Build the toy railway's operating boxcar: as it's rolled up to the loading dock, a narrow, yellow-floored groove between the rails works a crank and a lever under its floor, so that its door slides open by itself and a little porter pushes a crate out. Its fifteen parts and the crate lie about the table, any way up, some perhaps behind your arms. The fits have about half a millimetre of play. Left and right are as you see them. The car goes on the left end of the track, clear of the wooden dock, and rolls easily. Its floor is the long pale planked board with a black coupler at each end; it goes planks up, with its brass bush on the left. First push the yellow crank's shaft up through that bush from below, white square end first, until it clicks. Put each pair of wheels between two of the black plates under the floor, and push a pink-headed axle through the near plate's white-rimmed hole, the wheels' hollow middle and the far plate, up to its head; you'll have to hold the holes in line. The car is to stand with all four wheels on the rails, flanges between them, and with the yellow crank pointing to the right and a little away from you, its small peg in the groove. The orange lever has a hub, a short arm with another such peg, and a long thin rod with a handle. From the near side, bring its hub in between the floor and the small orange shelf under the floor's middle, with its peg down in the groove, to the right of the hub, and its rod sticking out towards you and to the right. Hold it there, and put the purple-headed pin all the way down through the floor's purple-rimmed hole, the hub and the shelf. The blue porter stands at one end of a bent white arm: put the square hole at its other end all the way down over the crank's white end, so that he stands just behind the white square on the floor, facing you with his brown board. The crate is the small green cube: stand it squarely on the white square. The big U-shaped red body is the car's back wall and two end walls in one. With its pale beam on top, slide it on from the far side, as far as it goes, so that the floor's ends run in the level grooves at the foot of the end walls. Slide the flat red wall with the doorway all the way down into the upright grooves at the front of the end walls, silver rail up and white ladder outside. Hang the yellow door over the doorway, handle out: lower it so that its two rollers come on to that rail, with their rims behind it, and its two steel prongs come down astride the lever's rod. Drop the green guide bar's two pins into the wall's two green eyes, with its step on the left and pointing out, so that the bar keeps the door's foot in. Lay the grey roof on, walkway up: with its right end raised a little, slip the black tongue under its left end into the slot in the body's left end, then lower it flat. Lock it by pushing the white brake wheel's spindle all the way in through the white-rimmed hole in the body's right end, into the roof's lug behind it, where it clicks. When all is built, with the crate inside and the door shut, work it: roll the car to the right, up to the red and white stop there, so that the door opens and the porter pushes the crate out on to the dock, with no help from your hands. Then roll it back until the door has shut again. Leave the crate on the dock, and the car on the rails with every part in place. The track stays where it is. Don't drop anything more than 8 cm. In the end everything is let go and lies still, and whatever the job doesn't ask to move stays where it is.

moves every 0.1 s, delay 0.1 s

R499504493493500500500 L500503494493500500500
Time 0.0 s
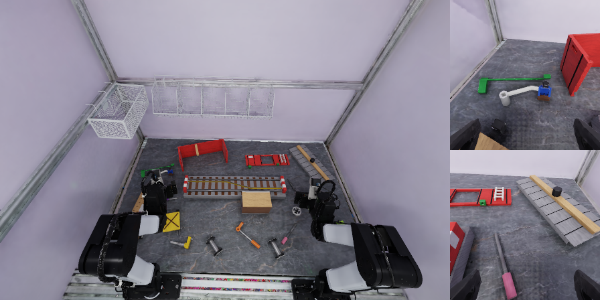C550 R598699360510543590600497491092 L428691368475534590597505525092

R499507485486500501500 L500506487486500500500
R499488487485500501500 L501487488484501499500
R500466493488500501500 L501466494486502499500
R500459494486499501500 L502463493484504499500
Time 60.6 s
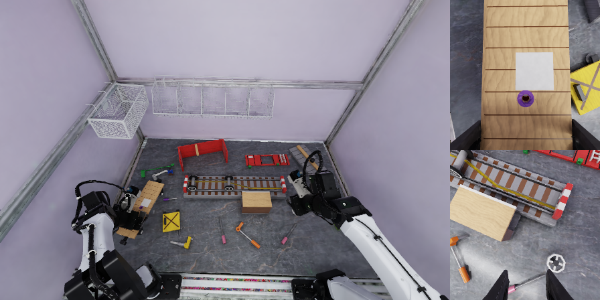C550 R565673333471583548591508541037 L415691327514588546595500470080

R459474520528458514507 L557439513499537515490
R461475515532457513506 L563452510500540517490
R463475511536457513500 L564460511501541518490
R468476506539458512505 L567470514504541519490
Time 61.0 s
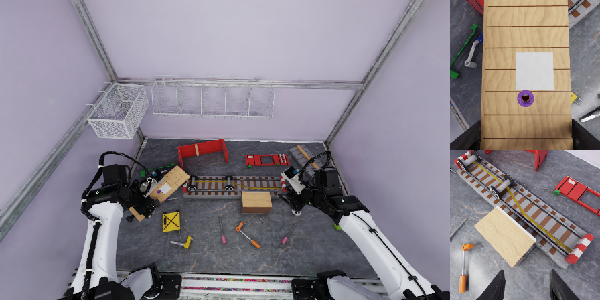C550 R557670339445567549571507571045 L437670335522586545571517432080

R472477502541459511500 L568475519506541519490
R476481495541462510500 L572484523508539518490
R480486489541464510500 L574488526509538517490
R484492484535470508500 L575492525511534515490
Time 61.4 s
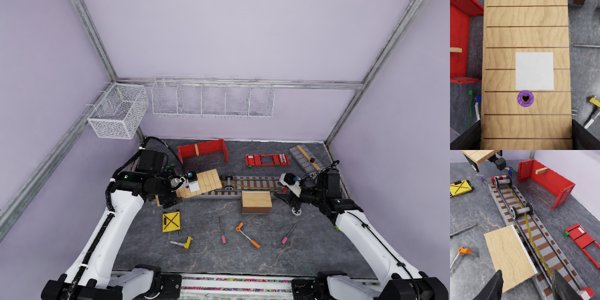C550 R551668341423546545543486589048 L464662338532587538527530409080

R488494483530474507500 L575492527513531513490
R491494486523481505500 L565494523512524510490
R494495489517486504500 L555495520511519508490
R495495492511490503500 L535496517509511506490
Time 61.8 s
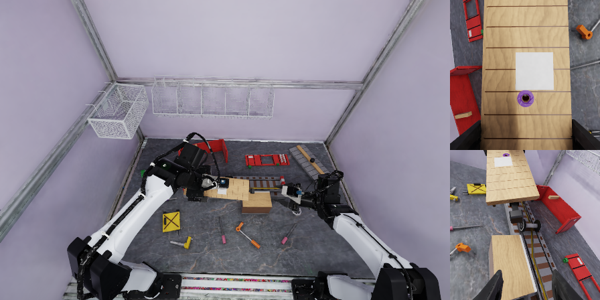C550 R549670337413533537526466590048 L490661341538587531489538408080

R496495494507493503500 L521496514508506505490
R496496495505495502500 L509496513506502504490
R497497495504496502500 L504495512506500504490
R497497495503496502500 L502495511505499503490
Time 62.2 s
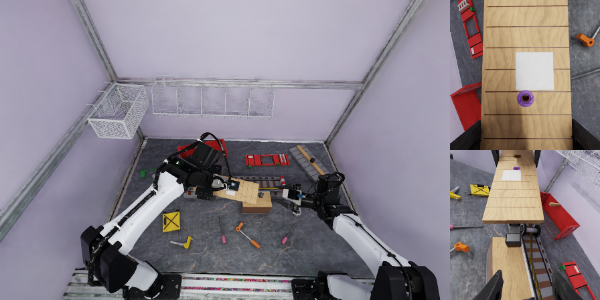C550 R548669337412530536523461589048 L497661342539587531480541411080

R497497495502496502500 L502496510504499503490
R498497496502497502500 L502496510504498503490
R499498498 L502496509504498503490
L501498507503498502490
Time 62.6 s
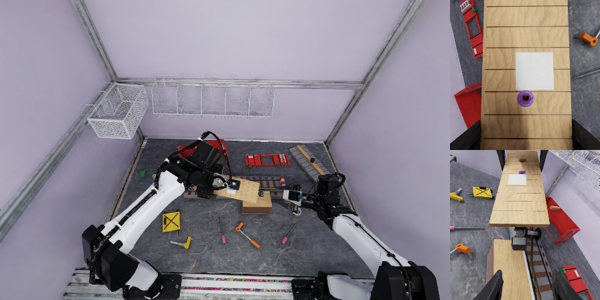C550 R548668336410528534521460589048 L497661343538587532479542412080

L500499505
L499499504
L500499503
hold
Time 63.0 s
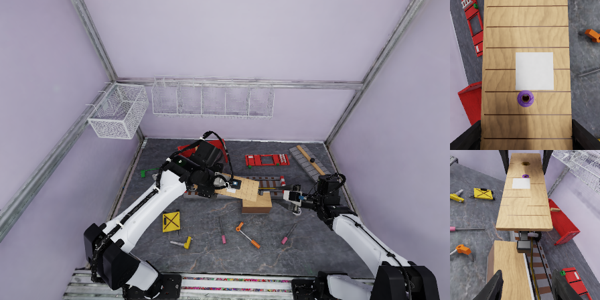C550 R547668336410527533520459589048 L497661344536587534479544412080

hold
hold
hold
hold
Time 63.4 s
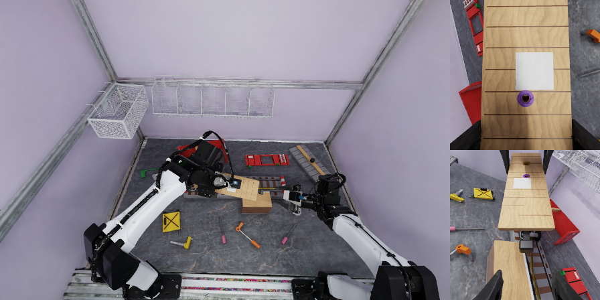C550 R547668336410527533520459589048 L497660345536586535480544412080

R494499505504500500506
R488497511508500500506
R481501512506500500505
R476504512503501500500
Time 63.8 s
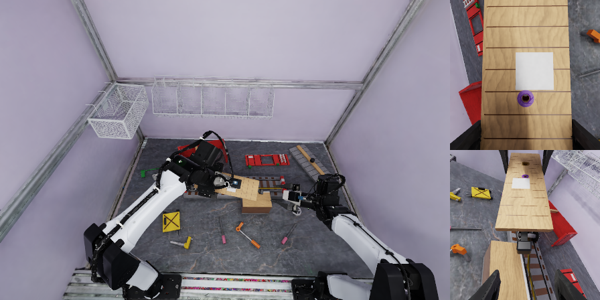C550 R546668337410526534520455587054 L497660345536586535480544412080

R476506510499502500500
R477507510497503501500
R482506508496503500500
R486506506496503500500
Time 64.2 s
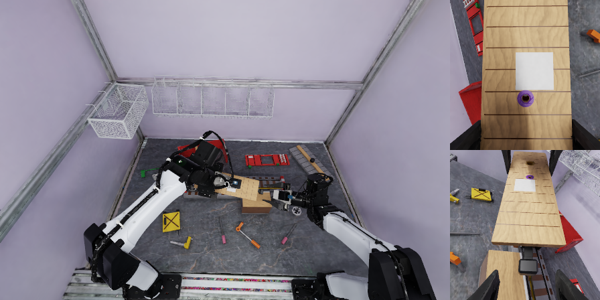C550 R539671339409526532518456588055 L497660345536586535480544412080

R492503505497503500500
R496501505498503500500
R498500504
R498501503
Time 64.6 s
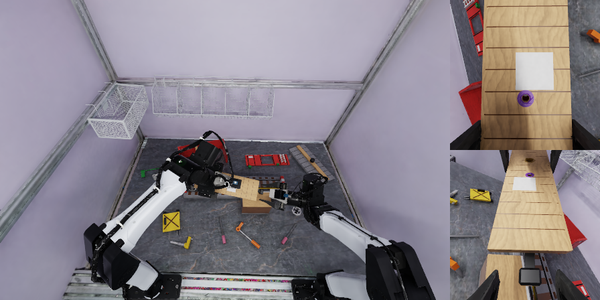C550 R537672340409527532519458589055 L497660345536586535480544412080

R498501502
R498500502
R498501502
R498501501
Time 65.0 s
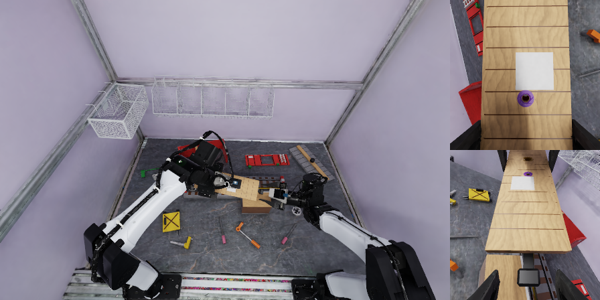C550 R536672340409527533520458589055 L497660345536586535480544412080

hold
hold
hold
hold
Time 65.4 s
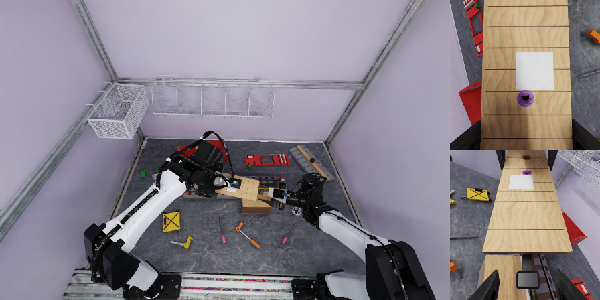C550 R536672340410527533520459589055 L497660344536586535480544412080

R500500500500499500460
R500500500500499500460
R500499499500499500464
R500499499500499500481
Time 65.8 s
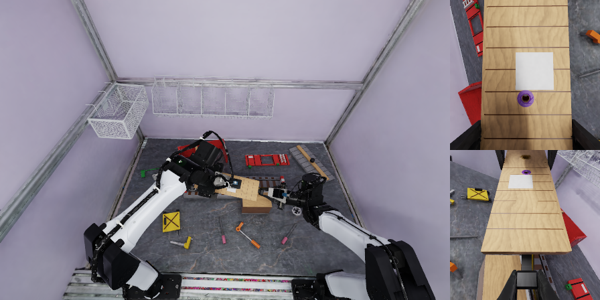C550 R536672340410527533520459589020 L497660344536587535480544412080

R500499499500499500481
R500499499500499500481
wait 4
L500500500501500500514
L500499500501500500512
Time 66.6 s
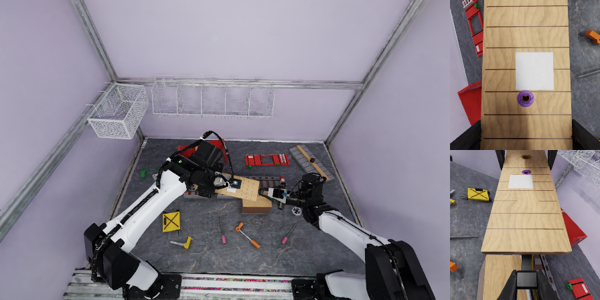C550 R536673340410528533520459589020 L497661344536587534480543412080

L500500500501500500511
R499495501
R499495501
R500495501
R500495501
R499495501
R499495501
R499496501
R499496501
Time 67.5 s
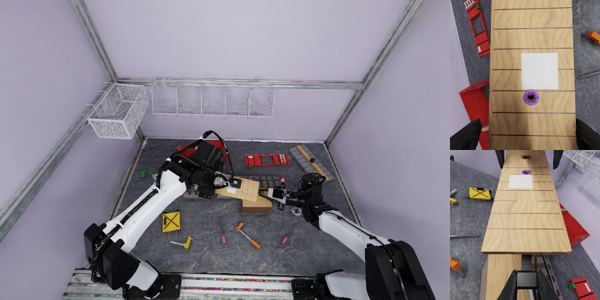C550 R536673340410529532520461590020 L498660345537586535480544413091

R499497500 L499502499
R499497501 L499502499
R500497501 L499502499
R500497500 L499502499
R499497500 L499502499
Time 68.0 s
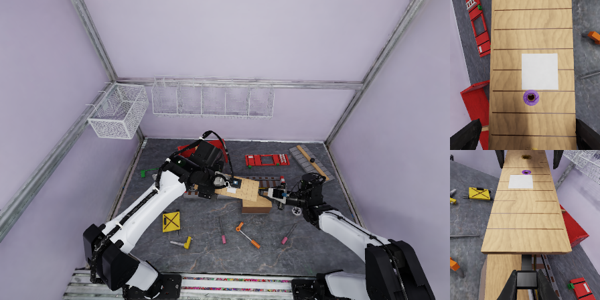C550 R536673340410528533520460589020 L498660345537586536480545413091

R499497500 L499502499
R499498500 L498502499
L498502499
L498502499
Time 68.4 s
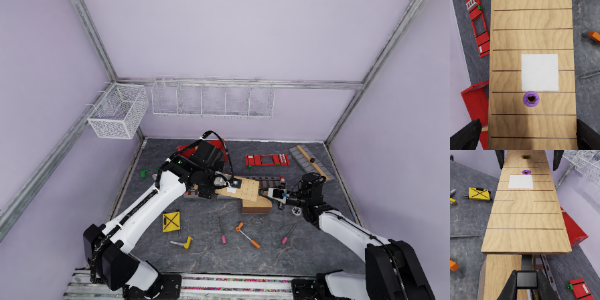C550 R536673340410528533520459589020 L498660345537586536480545413091

L498502499
L498502499
L499502499
L499502499
L499502499
L499502499
L499502499
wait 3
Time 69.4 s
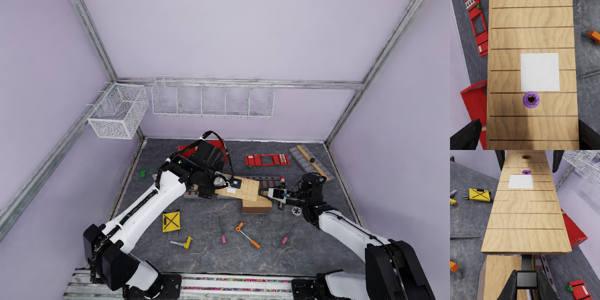C550 R536672340409527532519459589020 L498660345537586536480545413091

L497498497
L494495495498500501500
L493491493
L494486493
L494480493500500499500
L492477492500500499500
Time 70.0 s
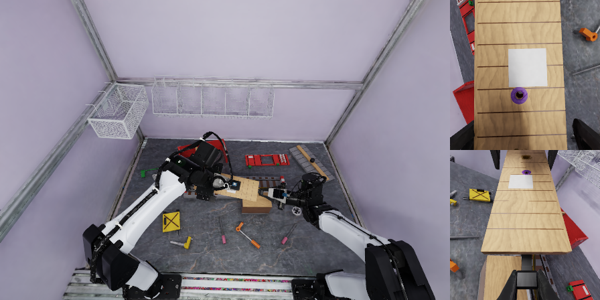C550 R536672340409527532519459589020 L496660342534588532479541411091

L490472491
L489469490
L491464490501500498500
L492462489501499497500
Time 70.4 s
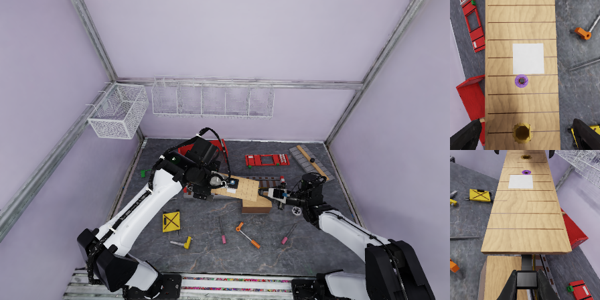C550 R536672340409527532519459589020 L493654340534588532480540411091

L492458489500493494500
L491456488498486490500
L490463486495479488500
L489472484492475487500
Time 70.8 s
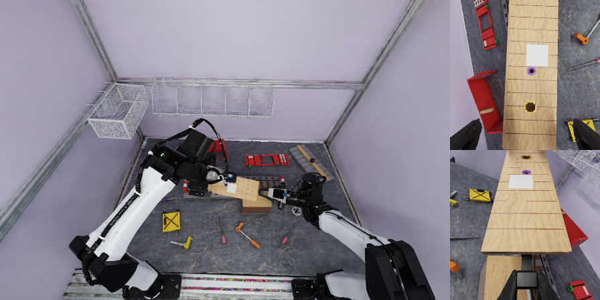C550 R536672340409527532519459589020 L492643339536586536488542410091

L489483483489473487500
L489489485487472487500
L490492486487472487496
L490493487487471487500
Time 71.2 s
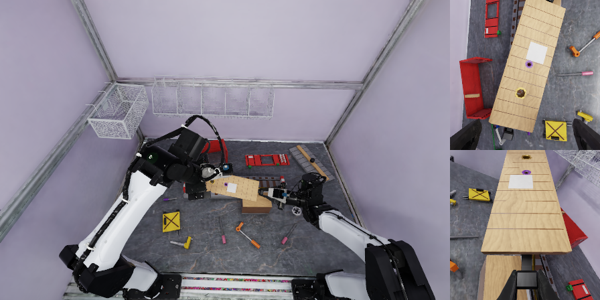C550 R536672340409527532520459589020 L489639334535587535514532406090

L491495487487471487500
L491499487487471488500
L491504487486471489500
L491507487485471489500
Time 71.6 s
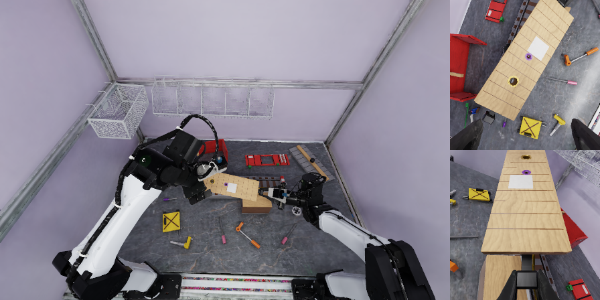C550 R536672340410527533520459589020 L486638330534588534542519411088

L491508488486470490500
L492508488486470490500
L492508488486470490500
L492509489486470491500
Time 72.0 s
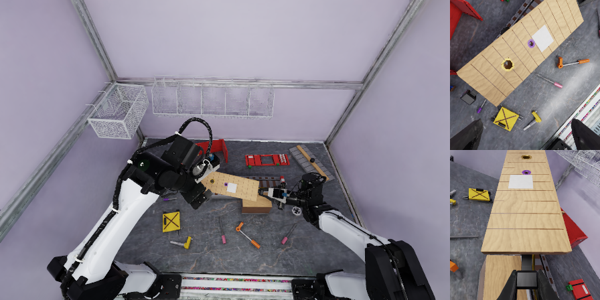C550 R536672340410527533520459589020 L483642326531590530566503425088

L492511490487470491495
L492512490487470492495
L495507493491478494500
L497501497495486495500
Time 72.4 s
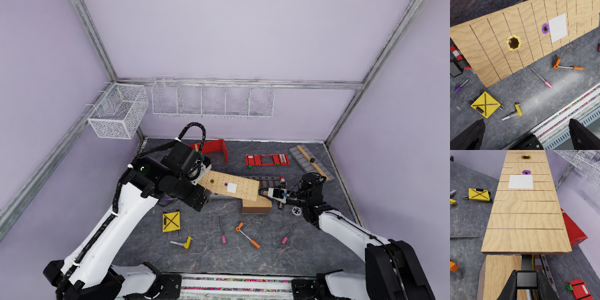C550 R536672340410527533520459589020 L481646323528592526583490446083

L499498500498492497500
L499498500499496498500
L499498499499497498500
L499498500
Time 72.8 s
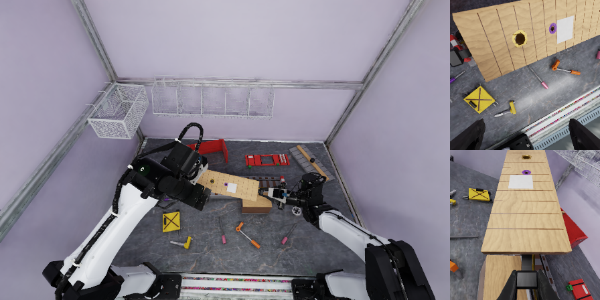C550 R536672340410527533520459589020 L480646323528593526587487453083

hold
hold
L501498499
hold
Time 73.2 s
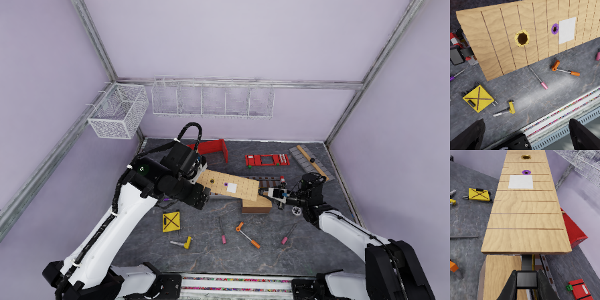C550 R536672340410527533520459589020 L480646323528593526588486455083

hold
hold
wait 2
L498504497497492499500
L495509494494484497500
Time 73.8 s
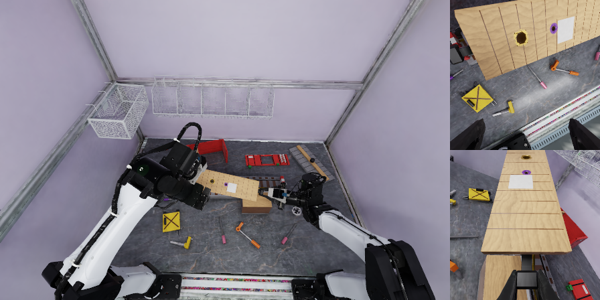C550 R536672340410527533520459589020 L480646323528593525588485455083

L493515491490478496500
L493520490488474497500
L493521492487472497500
L494523493487471497500
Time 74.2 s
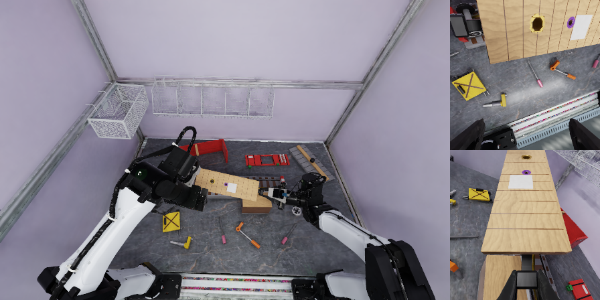C550 R536672340410527533520459589020 L478649319526594523595479475083

L493523492487470497500
L493523493488470497500
L493523493489469498495
L493523494489469498495
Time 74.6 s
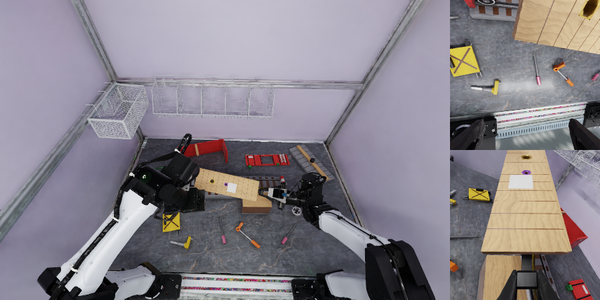C550 R536672340410527533520459589020 L476656316523596517597476505082

L493524493489469499500
L493525493489469499500
L493527493489469500500
L493528493489469500500
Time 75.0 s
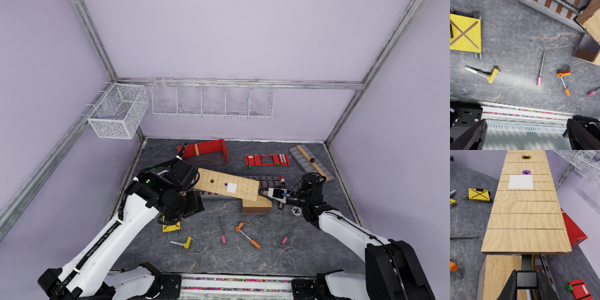C550 R536672340410527533520459589020 L474662313520597512591477536079

L492528493489469501500
L492529493489468501500
L492530492489468502500
L492532492489469502500
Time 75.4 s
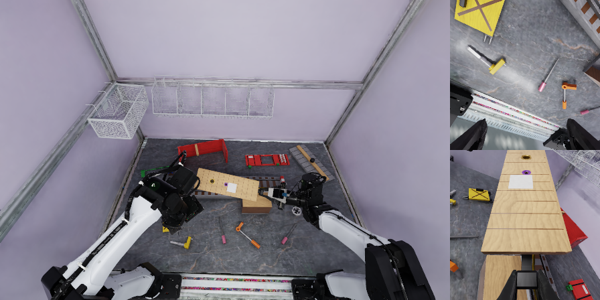C550 R536672340410527533520459589020 L472670311516598506576483563079

L492534492490469503500
L492535492490469503500
L492537492490469504500
L492539492491469505500
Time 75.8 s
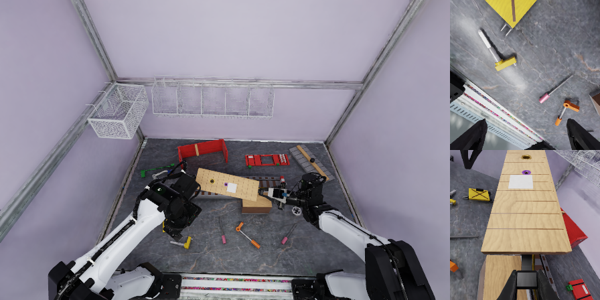C550 R536672340410527533520459589020 L470680308513599501554492584079

L492542492491472506500
L492543492490475506500
L492540493491481506500
L492536494492486506500
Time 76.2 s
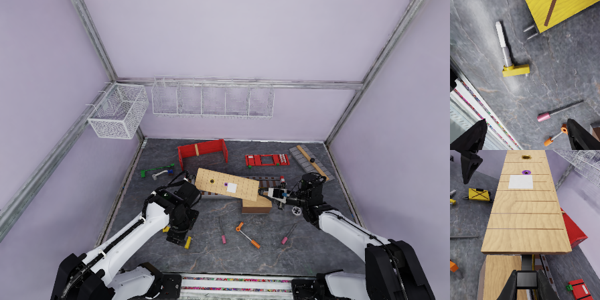C550 R536672340410527533520459589020 L468692306510599495531502595079

L493527493493491506500
L493522492494495506500
L493515492495497505500
L493511492495498505500
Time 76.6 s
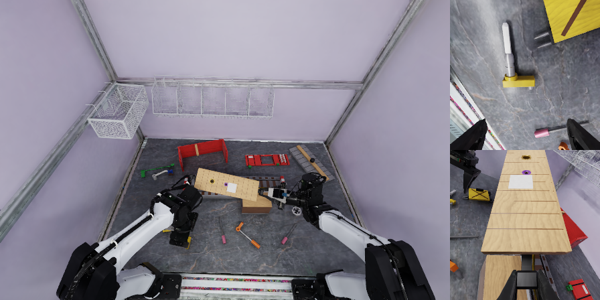C550 R536672340410527533520459589020 L468698306509599492522506597079

L493509492496499505500
L493508492495500505500
L493508491495500505500
L492508491495500505500
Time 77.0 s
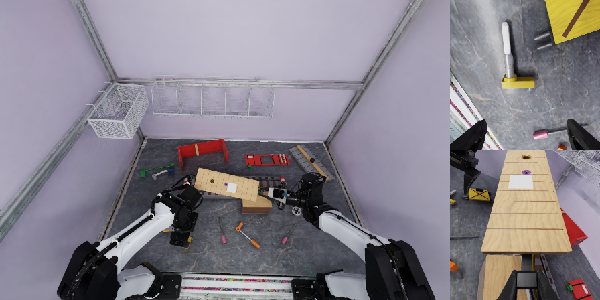C550 R536672340410527533520459589020 L468699306508599492521507598079

L493506492496500504500
L494504493497500504500
L495502495498500503500
L496501497
